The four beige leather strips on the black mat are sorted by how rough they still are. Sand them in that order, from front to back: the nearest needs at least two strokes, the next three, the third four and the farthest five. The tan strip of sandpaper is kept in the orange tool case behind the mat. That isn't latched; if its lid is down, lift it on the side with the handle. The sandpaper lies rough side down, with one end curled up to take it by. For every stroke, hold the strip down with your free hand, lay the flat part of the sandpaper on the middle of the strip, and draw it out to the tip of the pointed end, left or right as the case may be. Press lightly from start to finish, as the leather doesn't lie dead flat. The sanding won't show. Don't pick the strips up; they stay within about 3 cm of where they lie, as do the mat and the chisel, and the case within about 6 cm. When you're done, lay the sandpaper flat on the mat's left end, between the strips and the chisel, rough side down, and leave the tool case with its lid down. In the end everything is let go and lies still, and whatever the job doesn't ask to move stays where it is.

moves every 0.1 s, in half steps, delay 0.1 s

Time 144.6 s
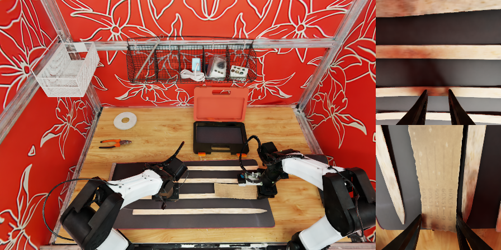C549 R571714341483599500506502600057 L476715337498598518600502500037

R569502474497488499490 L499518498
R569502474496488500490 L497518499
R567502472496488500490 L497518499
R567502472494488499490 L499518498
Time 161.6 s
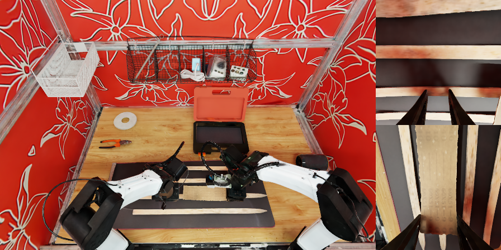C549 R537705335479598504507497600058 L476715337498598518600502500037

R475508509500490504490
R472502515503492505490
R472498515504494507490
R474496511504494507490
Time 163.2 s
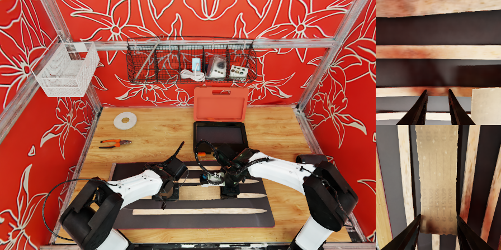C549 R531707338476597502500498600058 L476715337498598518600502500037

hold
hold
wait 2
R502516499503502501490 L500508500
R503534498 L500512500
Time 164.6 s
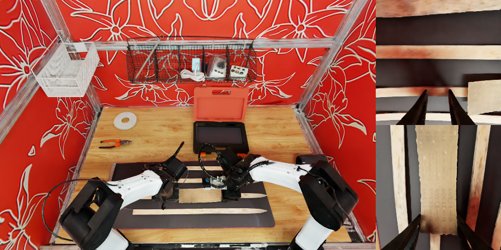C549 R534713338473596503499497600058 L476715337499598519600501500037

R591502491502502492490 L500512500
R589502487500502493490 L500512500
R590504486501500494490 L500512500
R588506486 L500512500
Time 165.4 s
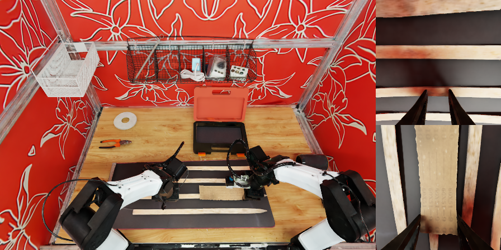C549 R556714340471596506503495600058 L476715337499598519600501500037

R584508476497496495490 L500512500
R581508475496494493490 L502512499
R580508476495494492490 L502512499
R580506474496494490490 L500512500
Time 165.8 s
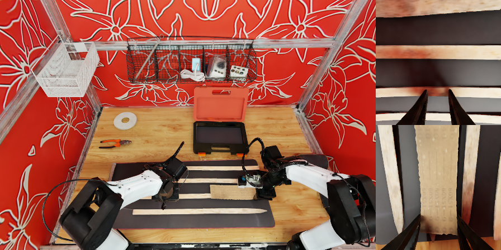C549 R567714340470595506503494600058 L476715337499598519600501500037

R582506473495494489490 L500512500
R581506471495496489490 L500512500
R579506472494496487490 L500512500
R579504472494494487490 L500512500
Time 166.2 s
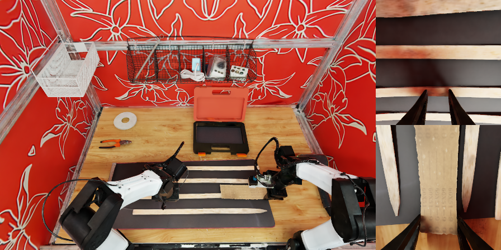C549 R578715341472596507503494600058 L476715337499598519600501500037

R579504472494494487490 L500512500
R583504474493494485490 L500512500
R582504477493496485490 L500512500
R583504479493496485490 L500512500
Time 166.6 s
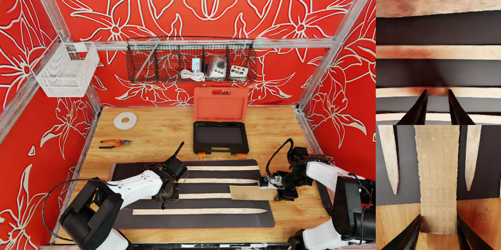C549 R589715340473596508503493600058 L476715337499598519600501500037

R581504478491496489490 L500512500
R578506477492494491490 L500512500
R577506476490496492490 L500512500
R576504474491498494490 L500512500
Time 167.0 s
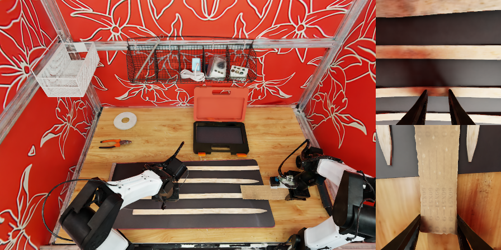C549 R600715340476597508503492600058 L476715337499598519600501500037

R564500470490504495490 L500512500
R553494467491510496490 L500512500
R529478468489506497490 L500512500
R513466468489504497490 L500512500
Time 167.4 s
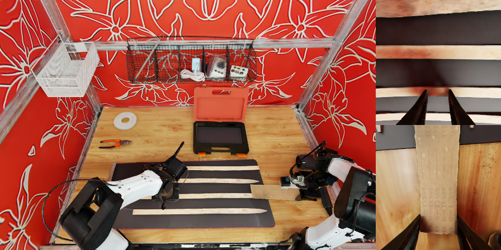C549 R610714340478597510507492599058 L476715337499598519600501500037

R499456472490500499490 L500512500
R494450471490498499490 L500512500
R471462473490498499490 L500512500
R452476471490498499490 L500512500
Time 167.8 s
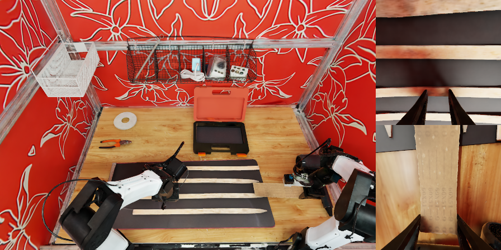C549 R611709340479597510506492599058 L476715337499598519600501500037

R425488471488496500490 L500512500
R414494468487500498490 L500512500
R409498467486504500490 L500512500
R439500467487510498490 L502512499
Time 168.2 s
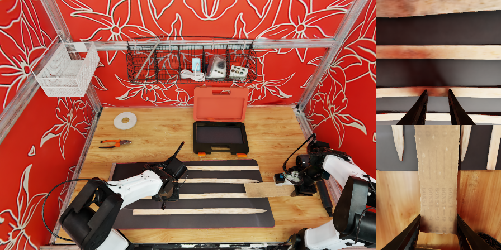C549 R599706341478597508498491600058 L476715337499598519600501500037

R444502471489512497490 L502512499
R439502474491512496490 L500512500
R421502476492508498490 L500512500
R445500480493510497490 L500512500
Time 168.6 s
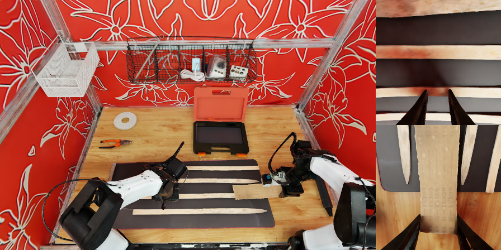C549 R587706340478597505496494600058 L476715337499598519600501500037

R449502482493514497490 L500512500
R443502484495516496490 L500512500
R425502485496514498490 L500512500
R448502485495514496490 L500512500
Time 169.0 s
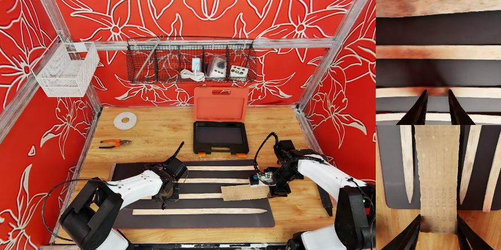C549 R575706339477597503494495600058 L476715337499598519600501500037

R453502489497516495490 L500512500
R446502493497516495490 L500512500
R429502495498514497490 L500512500
R449502501498514497490 L500512500
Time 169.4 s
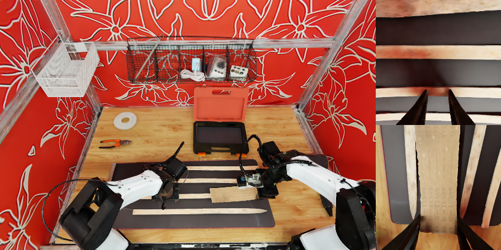C549 R564706337477597502494496600058 L476715337499598519600501500037

R449500506500516496490 L500512500
R443500507500516496490 L500512500
R428500505500514496490 L500512500
R449500506501514497490 L500512500
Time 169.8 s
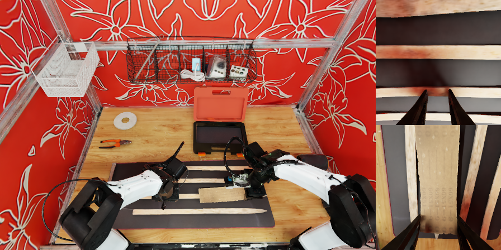C549 R552706337477597502495497600058 L476715337499598519600501500037

R455504507502516496490 L500512500
R456506509502514496490 L500512500
R449510508502512496490 L500512500
R454508510502510496490 L500512500
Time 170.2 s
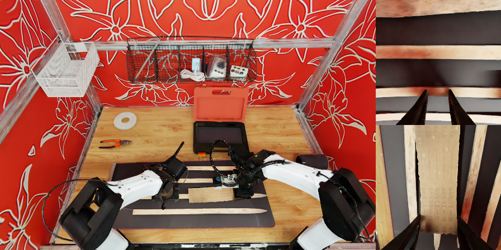C549 R542707337477597502496497600058 L476715337499598519600501500037

R469506510502512496490 L500512500
R483502511502512496490 L500512500
R488504507502510496490 L500512500
R490504506502510496490 L500512500
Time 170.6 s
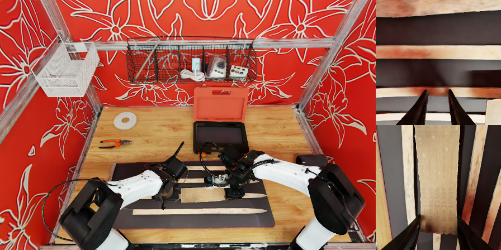C549 R536708337477597502497497600058 L476715337499598519600501500037

R488506507502508496490 L500512500
R488506507502508496490 L500512500
R489504509502508496490 L500512500
R489504509502508496490 L500512500
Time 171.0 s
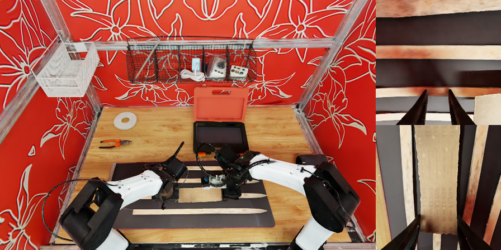C549 R533709337477597502498498600058 L476715337499598519600501500037

R491504508502508496490 L500512500
R497502507502506496490 L500512500
R503502505502506496490 L500512500
R507500507503506498490 L500512500
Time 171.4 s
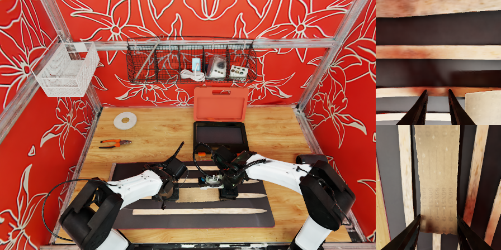C549 R530709337477597502498498600058 L476715337499598519600501500037

R507500507502506496490 L500512500
R507500507502506496490 L500512500
R508500505502506496490 L501512497
R508502505502506496490 L502512499
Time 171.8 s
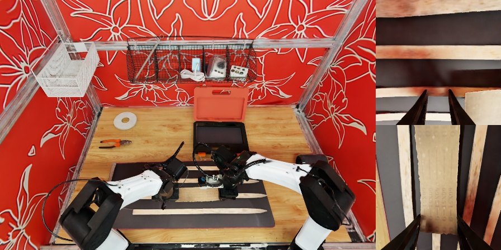C549 R530709337477597502499497600058 L476715337499598519600501500037

R507500503 L500512500
R504500502 L500512500
L500512500
L500512500
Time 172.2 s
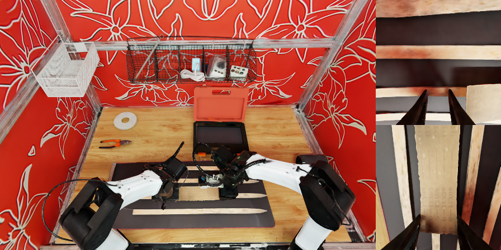C549 R531709338479598504501496600058 L476715337499598519600501500037

L500512500
L500512500
R503508498 L500512500
R504516500499498498490 L500512500
R509522499 L500512500
R514528496 L500512500
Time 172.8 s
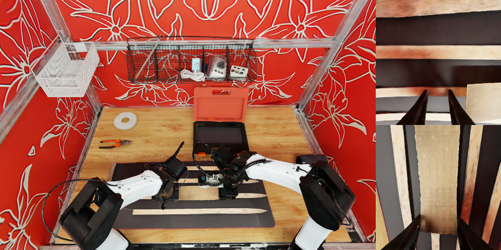C549 R531709338478598504501496600058 L476715337499598519600501500037

R522530493 L500512500
R528526496 L500512500
R539520499 L500512500
R547512499 L500512500
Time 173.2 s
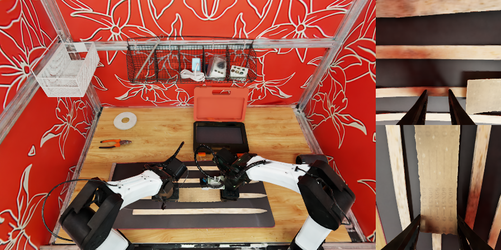C549 R533713338479598503502497600058 L476715337499598519600501500037

R557506497 L500512500
R573504492501496494490 L500512500
R581502490501496494490 L500512500
R580504488500494496490 L500512500
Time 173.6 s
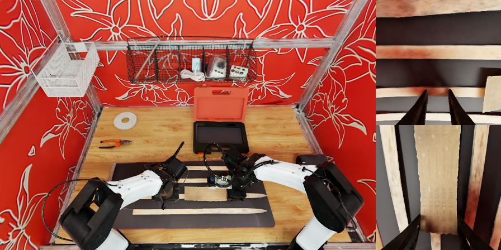C549 R541713339478597504503497600058 L476715337499598519600501500037

R580504485499492498490 L500512500
R578506485497492499490 L500512500
R577508483498490501490 L499512498
R574508482498490501490 L502512499
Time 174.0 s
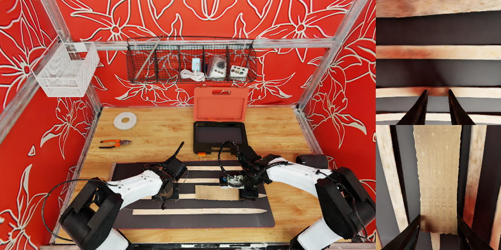C549 R552714339478597505505496600058 L476715337499598519600501500037

R573508481498490501490 L502512499
R571508482497488502490 L500512500
R571508482496488500490 L499512498
R570508480496488500490 L499512498
